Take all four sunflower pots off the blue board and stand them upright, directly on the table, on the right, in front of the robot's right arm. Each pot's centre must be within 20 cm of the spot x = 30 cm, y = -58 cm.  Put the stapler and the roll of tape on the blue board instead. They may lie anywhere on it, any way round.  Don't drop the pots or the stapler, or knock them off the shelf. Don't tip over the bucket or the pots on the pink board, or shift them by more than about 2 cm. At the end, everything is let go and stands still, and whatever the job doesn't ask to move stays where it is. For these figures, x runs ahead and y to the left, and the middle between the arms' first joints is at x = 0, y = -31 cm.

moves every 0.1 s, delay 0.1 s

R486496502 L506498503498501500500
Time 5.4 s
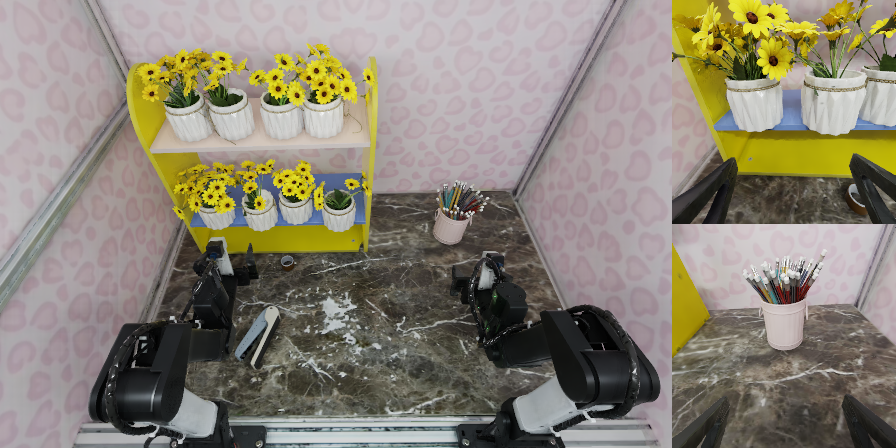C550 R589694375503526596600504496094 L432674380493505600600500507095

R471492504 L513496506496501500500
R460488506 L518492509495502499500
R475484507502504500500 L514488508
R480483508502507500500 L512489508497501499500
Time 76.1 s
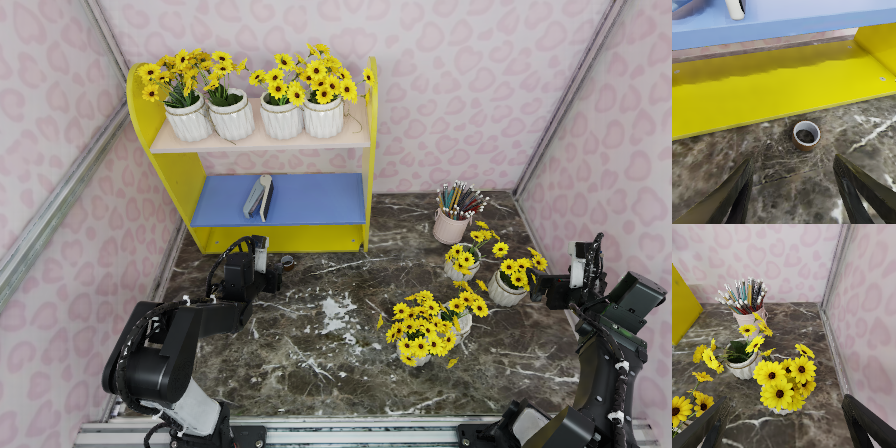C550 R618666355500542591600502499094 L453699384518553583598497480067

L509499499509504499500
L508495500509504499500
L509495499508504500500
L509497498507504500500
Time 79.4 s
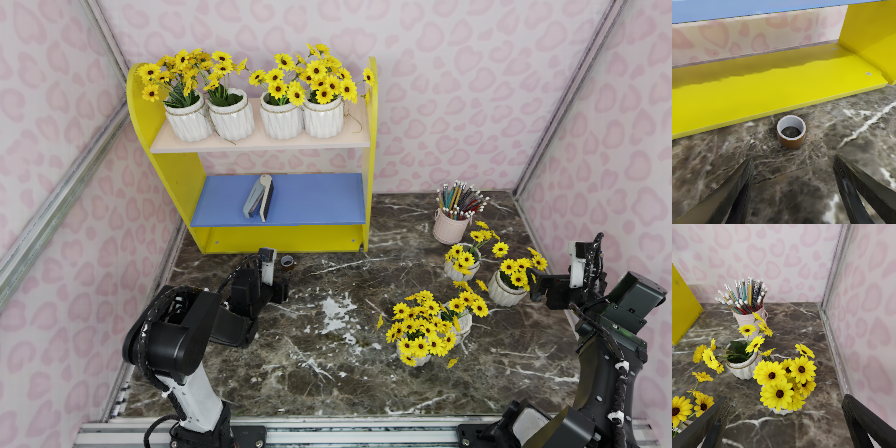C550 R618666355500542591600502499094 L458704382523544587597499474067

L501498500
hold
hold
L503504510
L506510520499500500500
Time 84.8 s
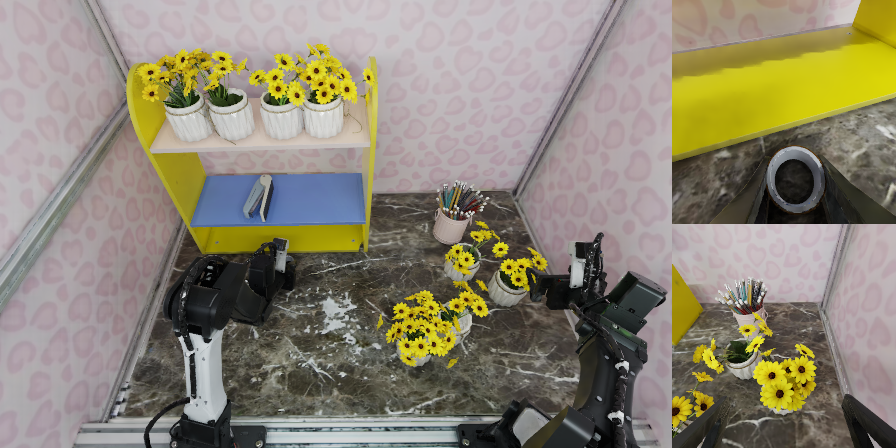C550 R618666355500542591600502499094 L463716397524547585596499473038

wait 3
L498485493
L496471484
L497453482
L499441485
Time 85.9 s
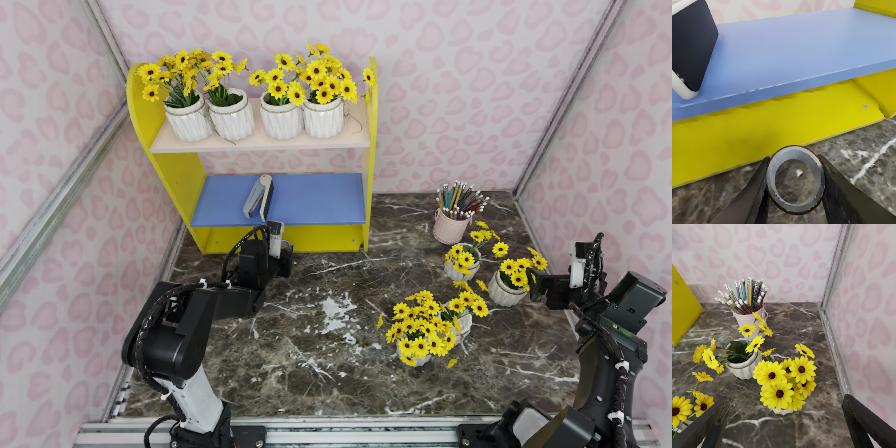C550 R618666355500542591600502499094 L463691395525543587596499473038

L507451500495498501490
L508452501495498501490
L506456509495498501490
L504459516495498501490
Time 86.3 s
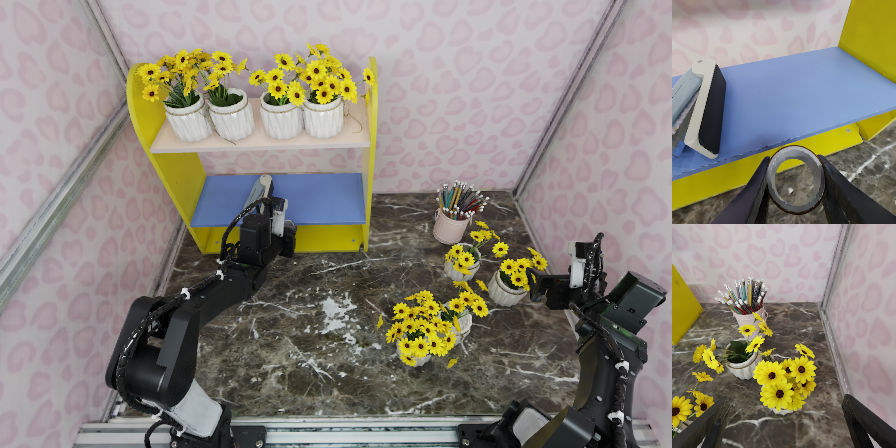C550 R618666355500542591600502499094 L468674398525544586596499472038

L503483523496498501490
L505511528495498501490
L503533522493499502490
L504536524494499502490
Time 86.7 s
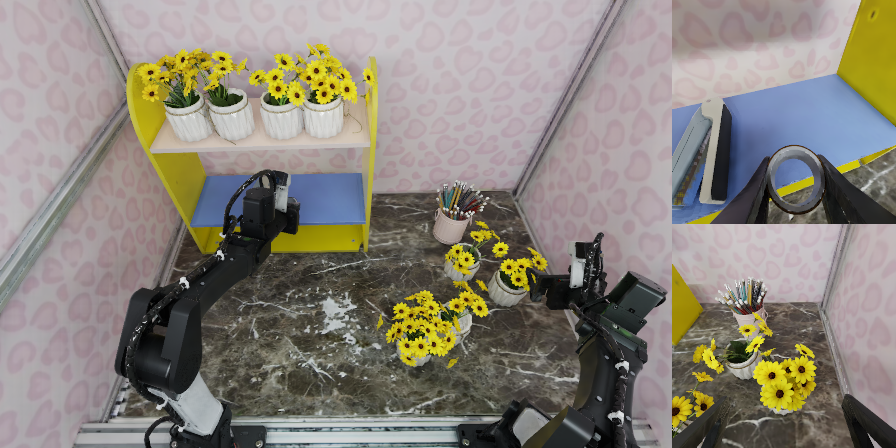C550 R618666355500542591600502499094 L470666407524544586596499473038

L505520526
L504504525503499500490
L504499524505499499490
L503497523505498499490
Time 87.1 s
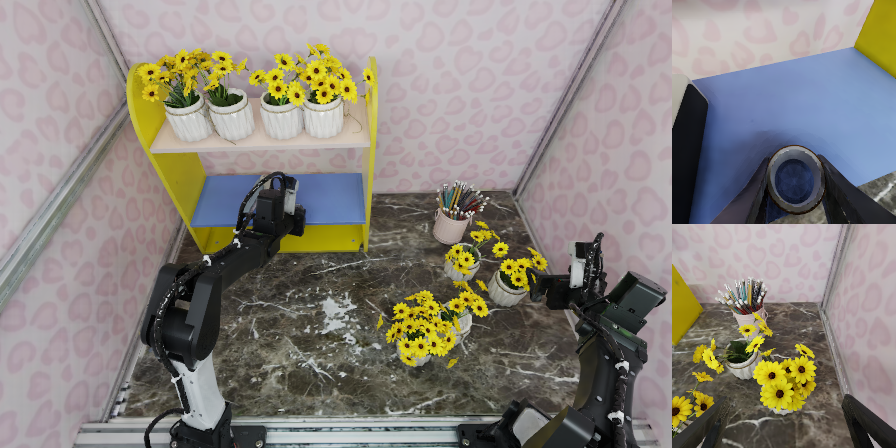C550 R618666355500542591600502499094 L472678414523551583596499473038

L503496521505498499490
L502496519504498499490
L502496516504499500490
L502496515504499500490
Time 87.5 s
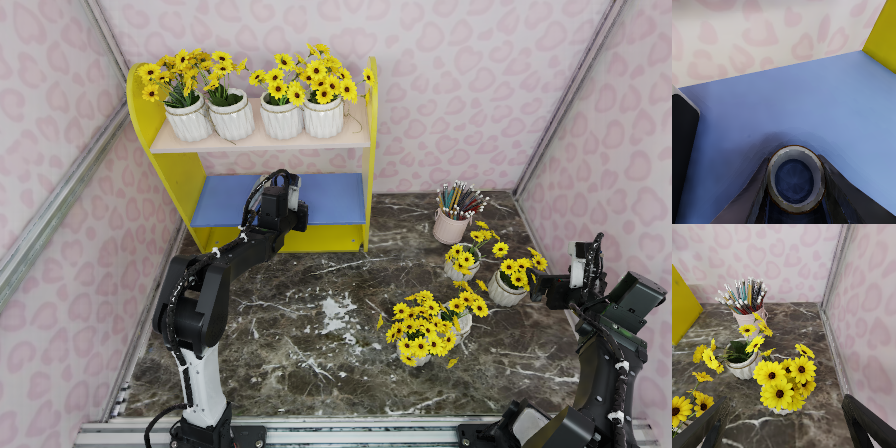C550 R618666355500542591600502499094 L473680419523549584597499474038

L502497512503499500490
L501498511
L501499509
L501499506
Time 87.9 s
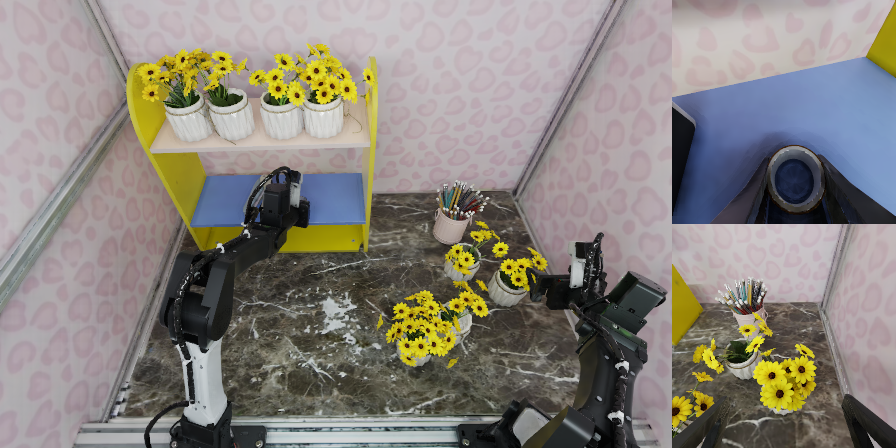C550 R618666355500542591600502499094 L474680424523547585597499475038

L500500503
hold
hold
L499499502501499500529
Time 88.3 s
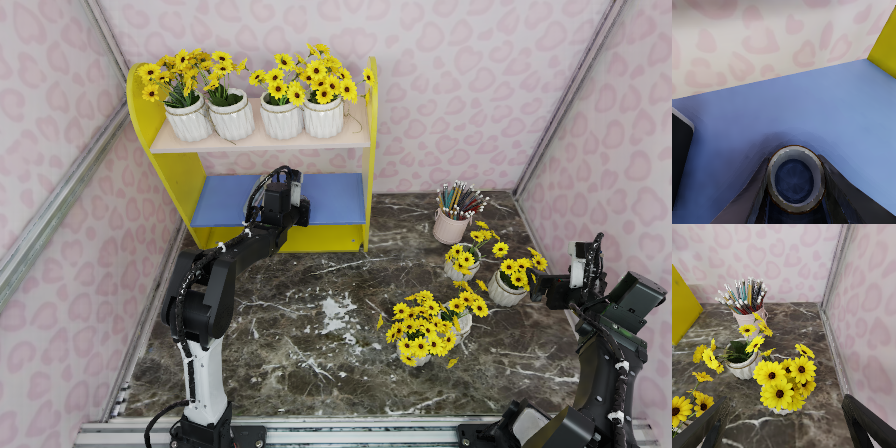C550 R618666355500542591600502499094 L474680424523547585597499475038

L499499502501499500529
L499499501501500500523
L500497501
L500497501
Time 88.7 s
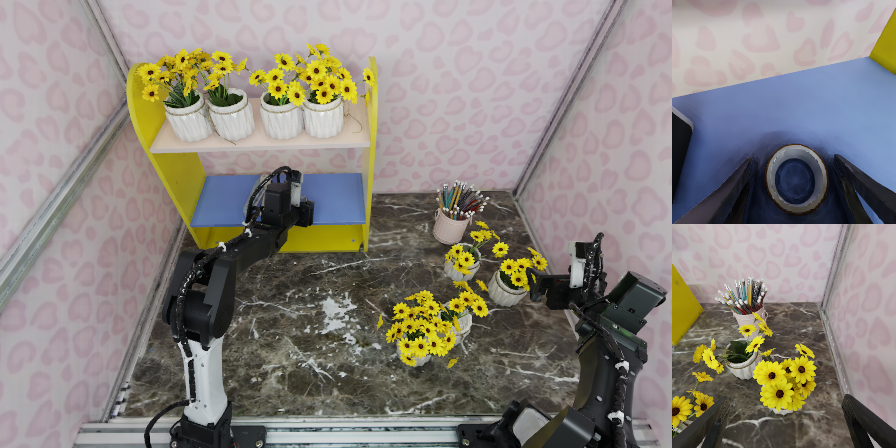C550 R618666355500542591600502499094 L474681424522547585597499475065

L499497501
L499497501
L500499500
L500502499500500500500
L501503498
L501503498
L500503498
L500503498
L500503498
L501503498
L501503498
L500503498
L500503498
L500503498
L500503498
L500503498
L501503498
L500502499
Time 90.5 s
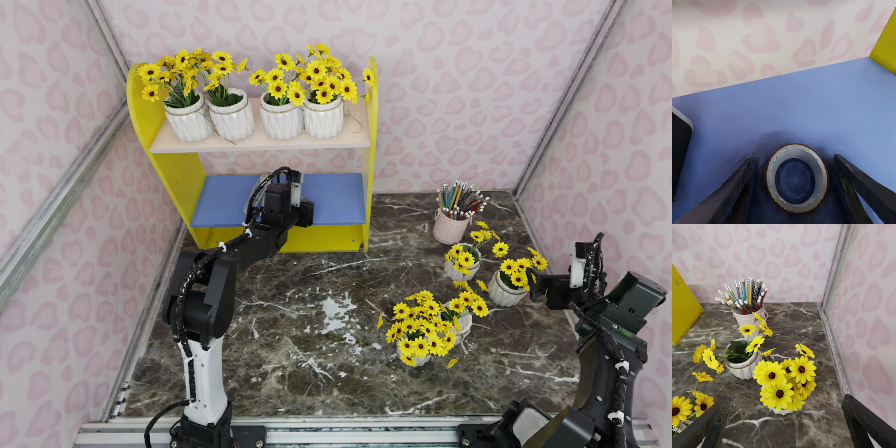C550 R618666355500542591600502499094 L474681424522547585597499475065

L501502499
L500502499
L501502499
L501502499
L500502499
L501502499
L501502499
L501502499
L501502499
L501502499
L501502498
L501502499
L497495486
L494489473
L490484461
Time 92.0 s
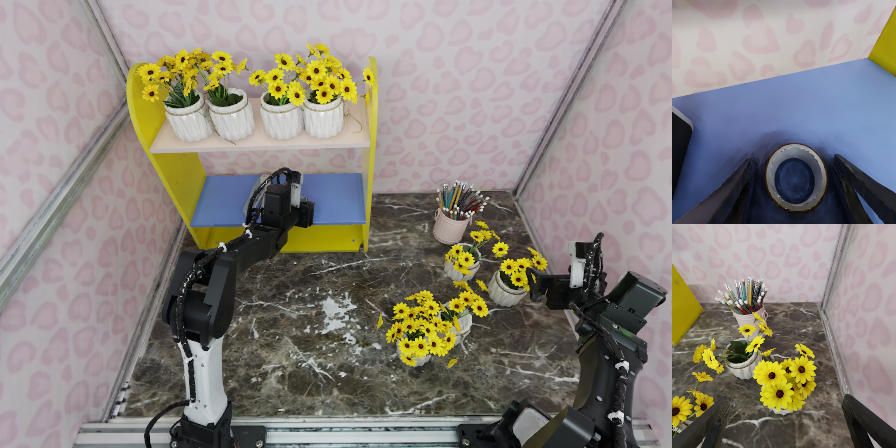C550 R618666355500542591600502499094 L474681424523546586597499475066

L489478456
L489474456
L489471457
L490474460
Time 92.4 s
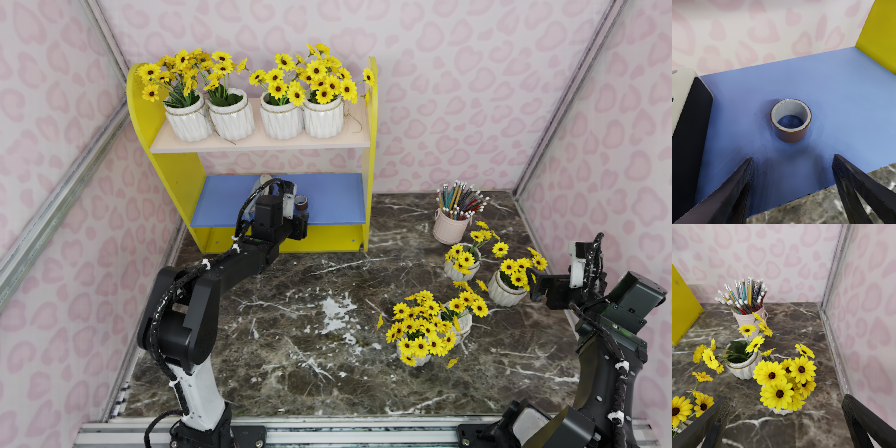C550 R618666355500542591600502499094 L470678410522548585597499475066

L490476460
L490480460
L490482461
L493486472
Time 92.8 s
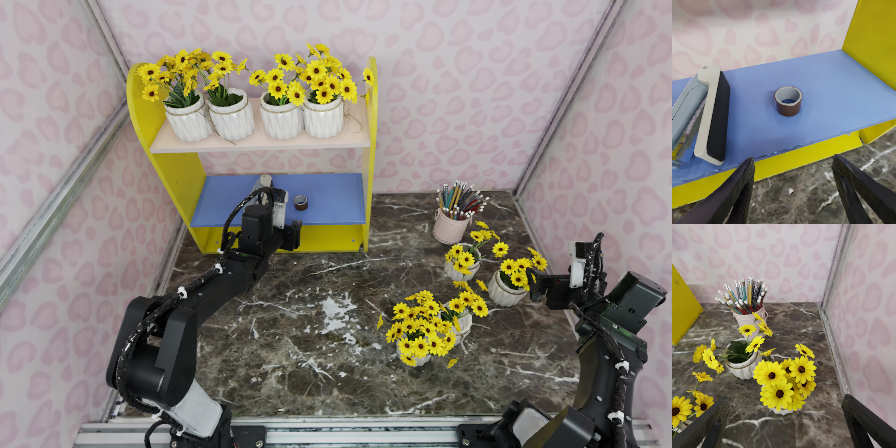C550 R618666355500542591600502499094 L467672399523547585597499475066

L494488477
L495492479
L494493477
L495490479
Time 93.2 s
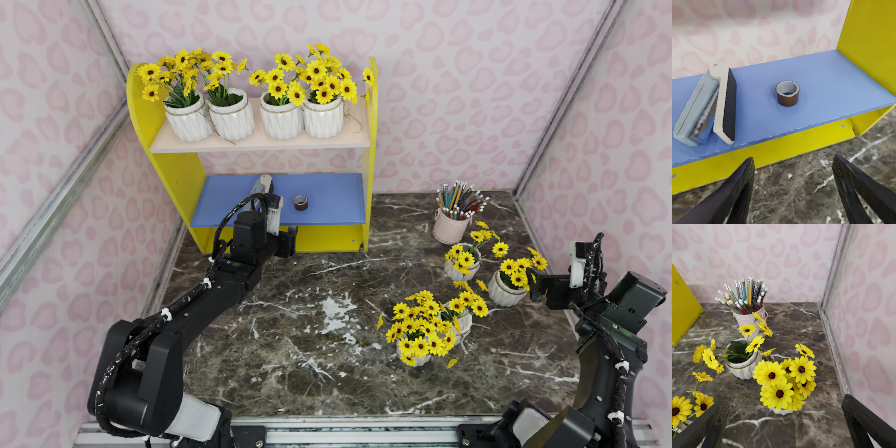C550 R618666355500542591600502499094 L465669392523547585597499475066

L496490483
L496492485
L496495486
L496495485
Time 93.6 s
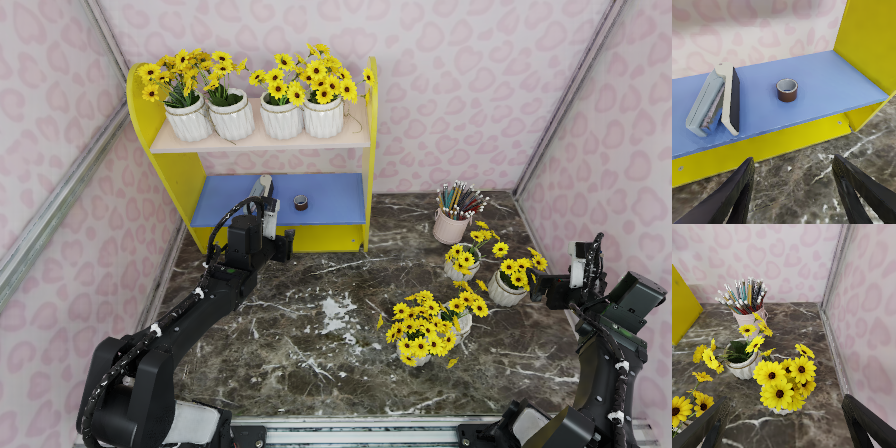C550 R618666355500542591600502499094 L464667387523547585597499475066

L496493486
L497493487
L497494491
L498496493
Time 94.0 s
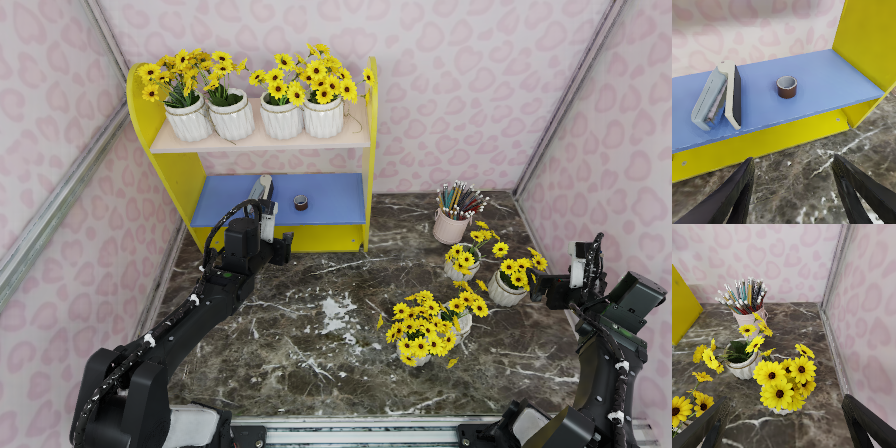C550 R618666355500542591600502499094 L464666385523547585597499475066

L498497494
L498496494
L499496494
L498496494
L498496495
L498496495
L498495495
L498495495
L498495495
L498495495
L498495495
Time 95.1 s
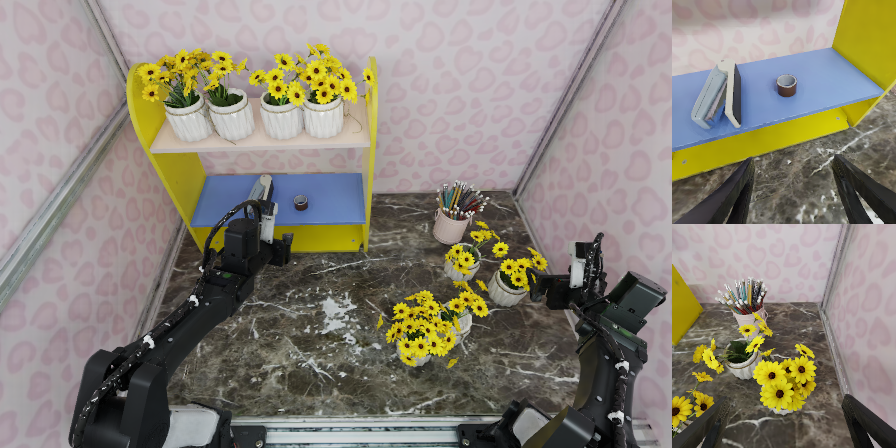C550 R618666355500542591600502499094 L463666385523547585597499475066

L499495496
L499498497
hold
hold
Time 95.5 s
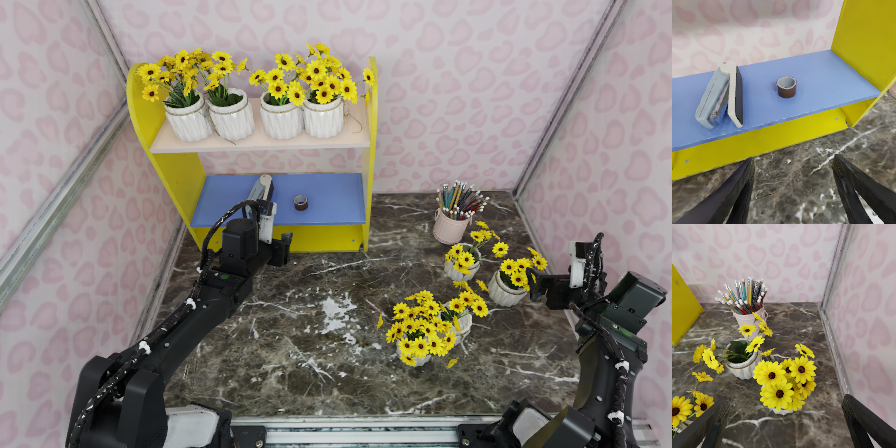C550 R618666355500542591600502499094 L463665383523547585597499475066

hold
hold
hold
hold
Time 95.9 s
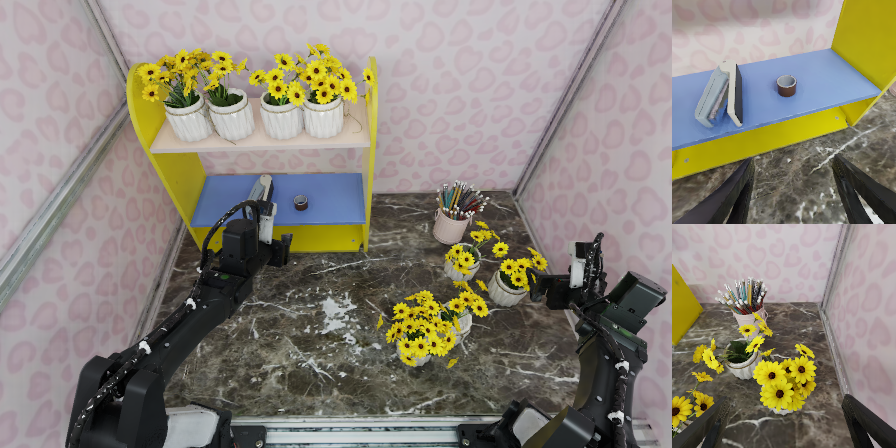C550 R618666355500542591600502499094 L463665383523547585597499475066

hold
hold
hold
hold
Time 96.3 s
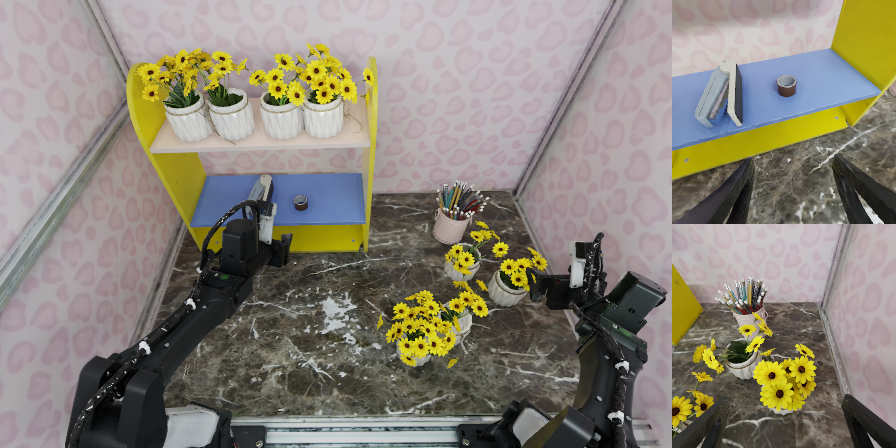C550 R618666355500542591600502499094 L463665383523547585597499475066

hold
hold
hold
hold
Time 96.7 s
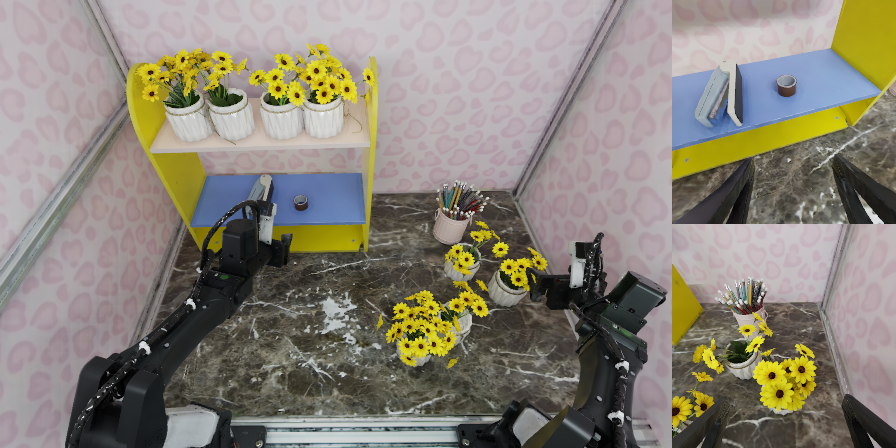C550 R618666355500542591600502499094 L463665383523547585597499475066

done
